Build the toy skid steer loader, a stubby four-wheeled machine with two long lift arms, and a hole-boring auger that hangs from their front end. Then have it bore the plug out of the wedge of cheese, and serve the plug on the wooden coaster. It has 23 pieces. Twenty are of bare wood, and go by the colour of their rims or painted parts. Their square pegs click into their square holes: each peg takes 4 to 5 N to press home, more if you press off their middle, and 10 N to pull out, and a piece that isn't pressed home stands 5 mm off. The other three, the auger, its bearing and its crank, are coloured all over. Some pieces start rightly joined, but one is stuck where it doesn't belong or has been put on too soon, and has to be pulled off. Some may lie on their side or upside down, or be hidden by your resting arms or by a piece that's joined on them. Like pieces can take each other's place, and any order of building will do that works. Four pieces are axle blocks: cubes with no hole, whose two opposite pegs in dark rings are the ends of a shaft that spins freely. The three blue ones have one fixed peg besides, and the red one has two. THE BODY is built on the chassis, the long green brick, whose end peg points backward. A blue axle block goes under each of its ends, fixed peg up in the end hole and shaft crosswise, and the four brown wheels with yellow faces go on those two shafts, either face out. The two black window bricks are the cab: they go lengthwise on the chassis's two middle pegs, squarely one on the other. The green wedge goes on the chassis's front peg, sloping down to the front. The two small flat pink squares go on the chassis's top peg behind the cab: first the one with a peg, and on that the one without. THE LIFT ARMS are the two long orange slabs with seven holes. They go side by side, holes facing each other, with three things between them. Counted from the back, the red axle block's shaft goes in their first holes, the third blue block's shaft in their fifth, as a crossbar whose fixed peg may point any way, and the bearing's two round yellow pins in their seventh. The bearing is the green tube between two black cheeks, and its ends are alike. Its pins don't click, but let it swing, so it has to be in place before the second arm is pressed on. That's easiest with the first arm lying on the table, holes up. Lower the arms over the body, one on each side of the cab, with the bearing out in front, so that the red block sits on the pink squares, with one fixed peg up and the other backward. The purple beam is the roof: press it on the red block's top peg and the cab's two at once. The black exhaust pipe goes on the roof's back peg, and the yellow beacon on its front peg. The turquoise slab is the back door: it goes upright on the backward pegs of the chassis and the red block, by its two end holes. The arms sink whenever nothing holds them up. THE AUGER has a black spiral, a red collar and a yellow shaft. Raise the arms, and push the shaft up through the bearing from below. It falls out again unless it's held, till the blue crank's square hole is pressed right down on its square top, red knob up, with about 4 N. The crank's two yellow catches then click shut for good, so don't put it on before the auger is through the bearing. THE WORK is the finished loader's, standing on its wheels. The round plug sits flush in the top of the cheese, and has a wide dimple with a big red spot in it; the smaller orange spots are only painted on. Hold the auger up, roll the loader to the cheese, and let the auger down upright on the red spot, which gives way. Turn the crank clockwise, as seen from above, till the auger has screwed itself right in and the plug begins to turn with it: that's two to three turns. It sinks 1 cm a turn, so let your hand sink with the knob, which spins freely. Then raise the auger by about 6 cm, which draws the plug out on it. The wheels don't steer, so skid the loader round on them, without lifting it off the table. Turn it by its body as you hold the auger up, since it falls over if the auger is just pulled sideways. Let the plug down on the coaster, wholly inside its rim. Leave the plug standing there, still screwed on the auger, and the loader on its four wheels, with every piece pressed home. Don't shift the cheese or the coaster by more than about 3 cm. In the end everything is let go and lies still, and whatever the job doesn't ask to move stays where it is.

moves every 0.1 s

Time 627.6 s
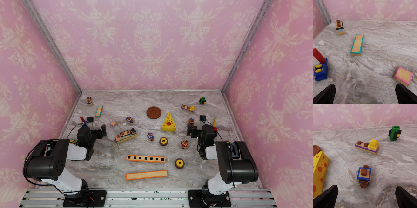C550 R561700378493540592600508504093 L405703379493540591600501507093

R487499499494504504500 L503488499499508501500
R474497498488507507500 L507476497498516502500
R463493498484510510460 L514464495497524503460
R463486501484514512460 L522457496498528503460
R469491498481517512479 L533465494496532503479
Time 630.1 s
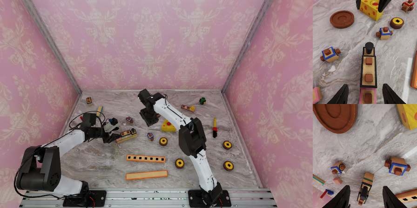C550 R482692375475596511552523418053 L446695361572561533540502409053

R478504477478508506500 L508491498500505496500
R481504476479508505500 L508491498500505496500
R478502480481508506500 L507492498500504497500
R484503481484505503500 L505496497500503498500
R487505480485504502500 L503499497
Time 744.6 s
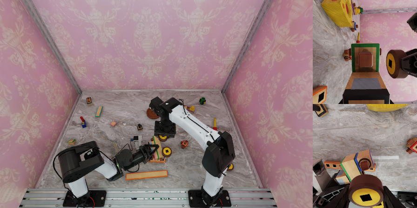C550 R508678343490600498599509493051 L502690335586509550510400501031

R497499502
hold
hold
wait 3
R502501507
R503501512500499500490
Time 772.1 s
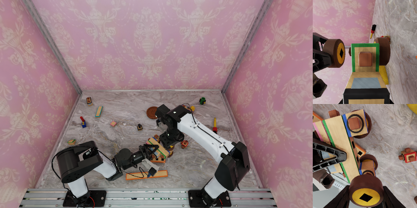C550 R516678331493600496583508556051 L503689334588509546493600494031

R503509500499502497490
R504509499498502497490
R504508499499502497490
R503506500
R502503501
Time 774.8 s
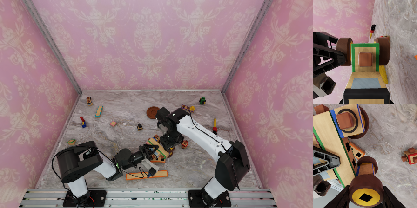C550 R516683331493600494584509553051 L502689334588510546492599493031

L500498501
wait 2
R500502500 L501495501501500498490
R500505499499500500490 L501492501502500497490
R500507499 L501489501502500496490
R500508499 L502486502503500496490
R500508499498499499490 L502485502503500495490
R500508499 L502484502503500495490
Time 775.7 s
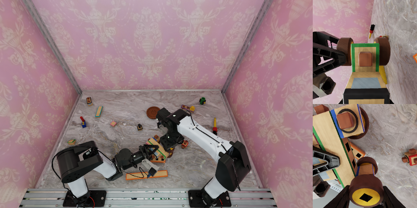C550 R516684331492600495584509554051 L502690334588511546492599493031

R500506499 L502483502503500494490
R500506499 L502483502503500494490
R500506499 L502483502503500494490
R500506499 L502483502503500494490
R500506499 L502483502503500495490
R500506499 L502484502503500495490
R500506499 L502484502503500495490
R500505499 L502484502503500495490
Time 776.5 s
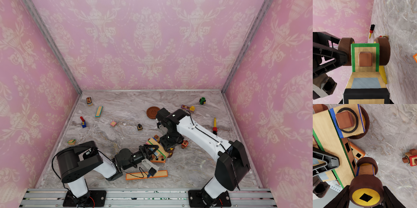C550 R516684331493600494583510554051 L502690334588511546492599493031

R500504499 L502484501503500495490
R500502499 L502485501503500495490
L502485501503500495490
L502485501503500495490
L502485501503500495490
L502485501503500495490
L502485501503500495490
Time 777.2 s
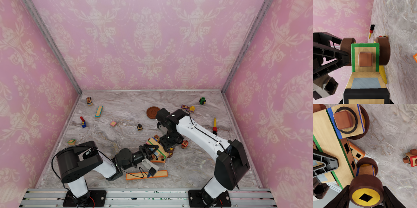C550 R516685331493600493584510554051 L502690334588511546491599493031

L501485501503500495490
L501485501503500495490
L501485501503500495490
L501485501503500494490
L501486501504500494490
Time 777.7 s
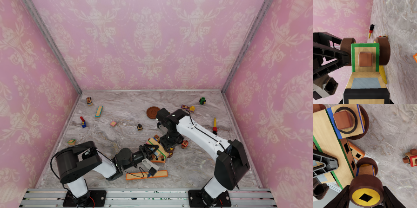C550 R517685331493600493584510554051 L503690334588512546491599492031

L501486501504500494490
R500500500500500500514 L500493500502500497490
L500500500500500500490
R500499500500500500521
R498498500500500501512 L499503500
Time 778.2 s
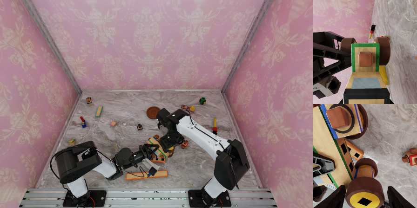C550 R517685331494600493584509553071 L503689334588511546492599493031

R497498500501500501506 L499503500
R497498500 L499503500
R497498500 L499503500
R497498500 L499503500
R498498500 L499503500
R498498500 L499503500
R498498500 L499503500
R498498500 L499503500
R499490500 L499503500
R500483501 L499503500
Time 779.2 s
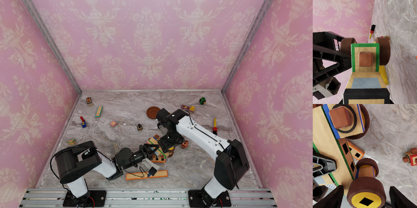C550 R517685331494600493584509554074 L503688334588510546492599493031

R500476503 L499503499
R503473504 L498507498
R505471504 L497514497498500504490
R507469504 L497521497496500507490
R518468503505500501500 L497524497495500508490
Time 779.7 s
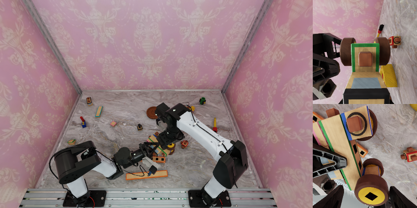C550 R515675331491599493583511554074 L504683335589503546498600497031

R529468501509500503500 L497524497495500508490
R542473497512499503500 L497523498496500507490
R550474496514499503500 L497520498496500506490
R552481495513498501500 L497517498497500505490
R551488497513498498500 L498513498498500504490
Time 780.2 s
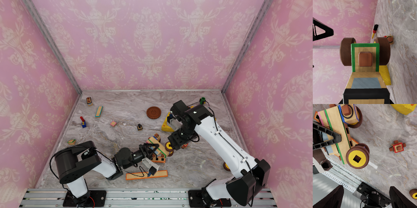C550 R528667328485599503583511555074 L503688334588509546493600494031

R551494499512497496500 L499508499
R552497499512497495500 L500503500
R552497499512497494500
R552498498512497493500
R551500498511496492500
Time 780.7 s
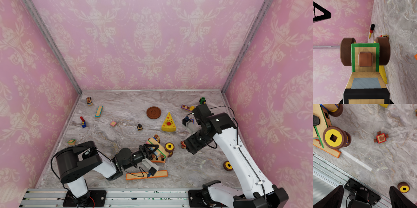C550 R546667326486598513584504555074 L502689334588511546492599492031

R551502497510496491500
R550504497508495491500
R550506497508495490500
R549508497507495490500
R548509497506494490500
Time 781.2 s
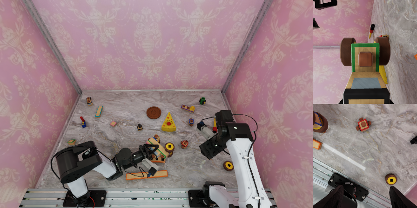C550 R561670323491598518584498554074 L502689334588511546491599493031

R547510497505494490500
R546512497504493490500
R544515497503493490500
R543516497502493490500
R542519497500493491500
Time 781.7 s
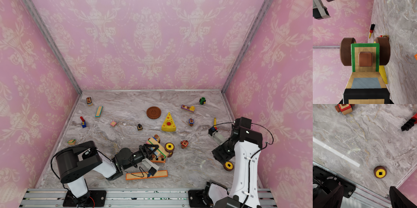C550 R579677320498598518583492555074 L502689334588511546491599493031

R542521497499494491500
R541526497497494492500
R540528496496495492500
R538530496495495493500
R537532496494496493500
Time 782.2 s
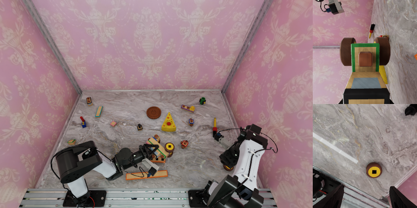C550 R590689319498599512580494559074 L502689334588511546491599493031

R528521496496497493500
R525521496495498493500
R523519496495498494500
R521523493494499495500
R518516492495500495500
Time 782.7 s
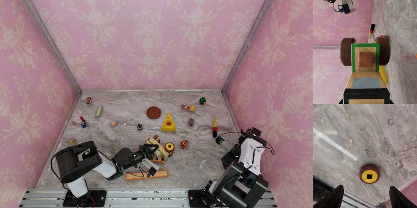C550 R595699319498600507578497562074 L502689334588511546492599493031

R516512493496500495500
R515510494496500496500
R514512492495501497500
R512512491495501497500
R511508491496501496500
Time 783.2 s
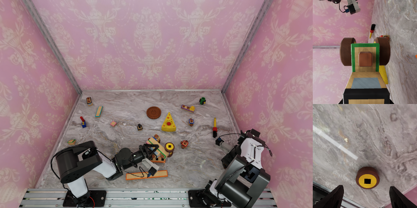C550 R596704320498600505578499563074 L502689334588510546492599493031

R511507491496501496500
R511507491496501497500
R511508491495500497500
R511507491496501497500
R510505491496501497500
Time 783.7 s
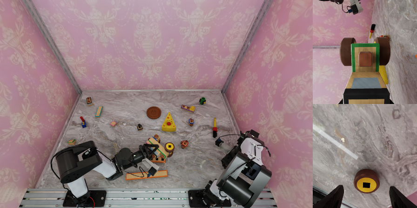C550 R597707320497600503578500563074 L502689334588510546492599493031

R510502491497501497500
R509501490497501497500
R509500490497501497500
R508500490496501497500
R508500490496501497500
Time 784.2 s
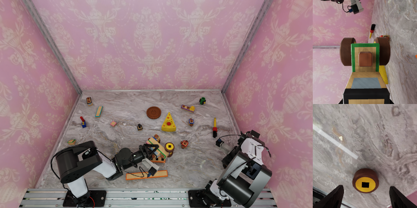C550 R598707319498600503578500563074 L502689334588510546492599493031

R506500492497501497500
R504500494498500498500
R501500496
R500500498
hold
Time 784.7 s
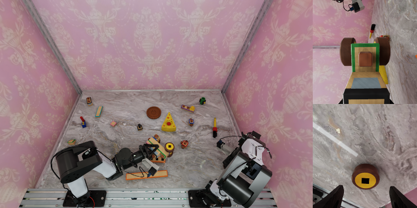C550 R600707317500600500578500563074 L502689334588510546492599493031

hold
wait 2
R500505500
R500509500
R500512501
R502512503
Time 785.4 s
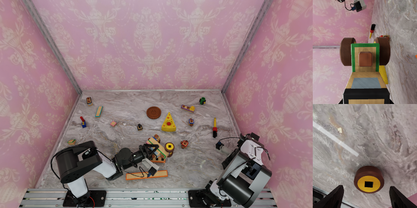C550 R599710316500600499578500563074 L502689334588510546492599493031

R503510504
R503510504
R503511504
R502512503
R502510503
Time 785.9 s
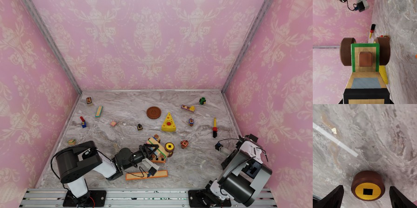C550 R599713316500600500578500563074 L503689334588510546492599493031

R502507503
R502504503
R502504503
R501504502
R501504502
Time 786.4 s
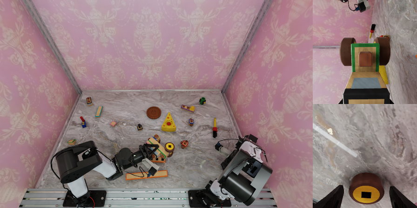C550 R599714317501600500578499563074 L503689334588510546492599493031

R500503501
hold
hold
hold
hold
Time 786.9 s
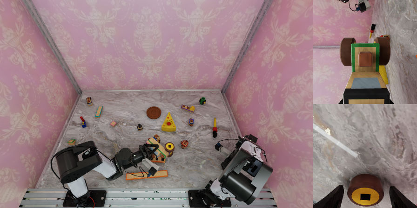C550 R600715317501600500578499563074 L503689334588510546492599493031

R500500500500500500467
R500500500499500500467
R499500500500500500482
R500499500500500500491
R500499500500500500491
R500499500500500500491
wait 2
R500487500
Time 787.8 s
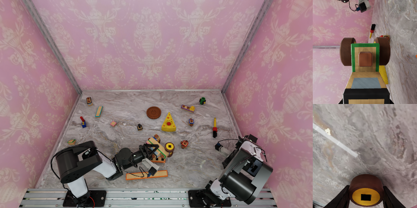C550 R599715317500600500578500563051 L503689334588510546492599493031

R500474500
R497461501
R496452504501499500490
R489452503
R481455501498499502490
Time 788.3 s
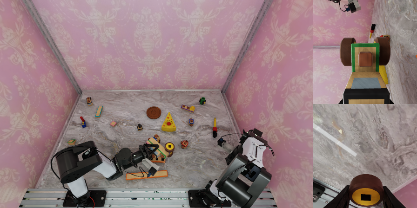C550 R599701319501600501577498563051 L503689334588510546492599493031

R474459501497499503490
R471460501497499503490
R469462502498500502490
R467464503
R464467504499501502490
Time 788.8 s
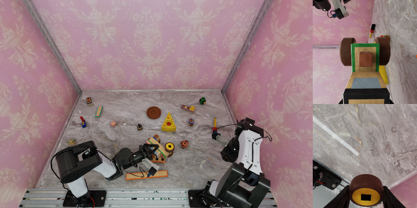C550 R589688322500600499574501568051 L503689334588510546492599493031

R464469504499502502490
R463472505499503502490
R462473506499503502490
R461475507500504502490
R460477508500504502490
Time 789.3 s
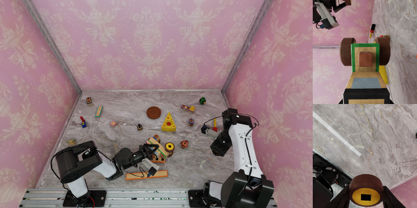C550 R574679325499600497571502571051 L503689334588510546492599493031

R460480508500504503490
R460482509499504503490
R460484510499505503490
R459486511499505503490
R458487511499504503490
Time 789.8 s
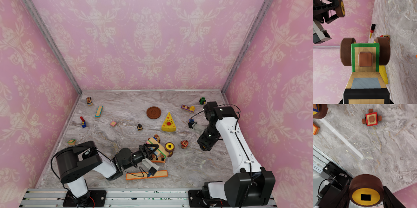C550 R558674330498600496569505572051 L503689334588510546492599493031

R458488511500504503490
R458489512500504502490
R458489512500504502490
R458491513500504503490
R458492513500504503490
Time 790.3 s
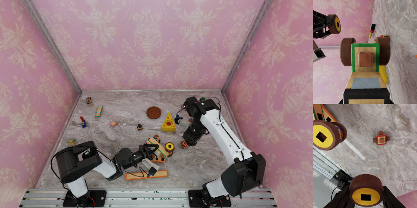C550 R542671334497600494568506573051 L503689334588510546492599493031

R458493512500503503490
R456494513500503503490
R456495513500502503490
R456497513500502503490
R456498512500502503490
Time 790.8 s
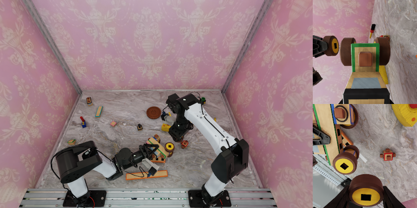C550 R526671340497600493567507574051 L503689334588510546492599493031

R456499512500502503490
R469498508501502503490
R472500507501502503490
R474500507501502503490
R471501509501501504490
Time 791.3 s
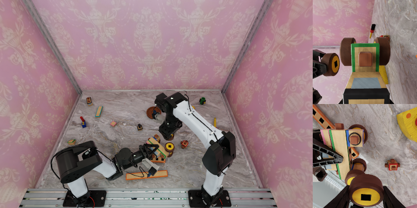C550 R515673342496600493567508574051 L503689334588510546492599493031

R476501507501500504490
R480502506501501504490
R482501506501501504490
R481502506502500504490
R481503506502500504490
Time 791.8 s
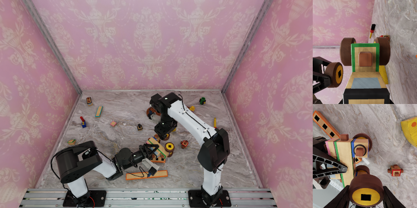C550 R510675344496600491567509574051 L503689334588510546492599493031

R484501505502500503490
R485501505502500503490
R485501505502500503490
R484501506502500504490
R486500506502500504490
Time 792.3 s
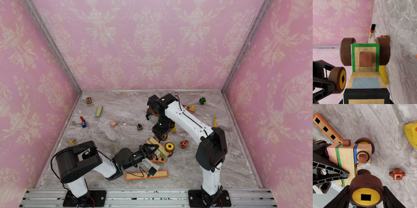C550 R508677344496600491567509574051 L503689334588510546492599493031

R487499505502500504490
R488497504502500504490
R489497504502500503490
R490497503502500503490
R490497503502500503490
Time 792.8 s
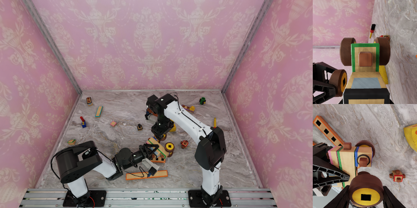C550 R506678345495600492566509574051 L503689334588510546492599493031

R492497502501500503490
R495498502
R498499501
hold
hold
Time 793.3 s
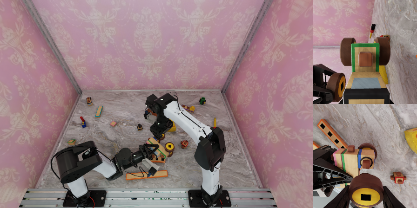C550 R505677345493599492566510574051 L503689334588510546492599493031

hold
R495500505500502499490
R490500508499503499490
R488500510499504499490
R490501506499504499490
R495500501498503499490
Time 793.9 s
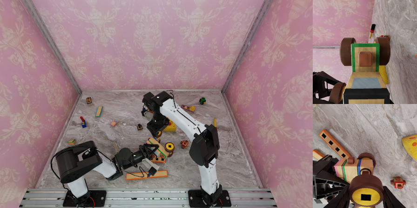C550 R500677349492599493569510572051 L503689334588510546492599493031

R498498498
R500498498
R501502497
R501506497
R500509498
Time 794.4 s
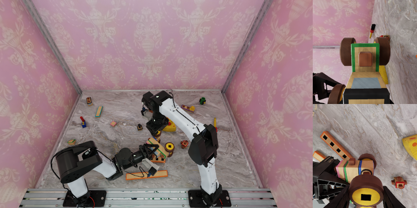C550 R500677349492599493570511571051 L503689334588510546492599493031

R500512497
R500511497500500499490
R500508497
R501505498
R501501499
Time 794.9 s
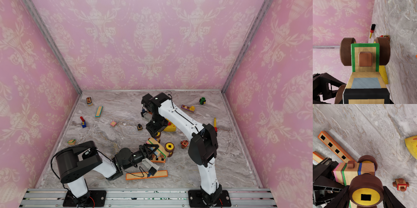C550 R499680349493599492570511571051 L503689334588510546492599493031

R502501498
R502500498
R502498498
R502496499
R502496499
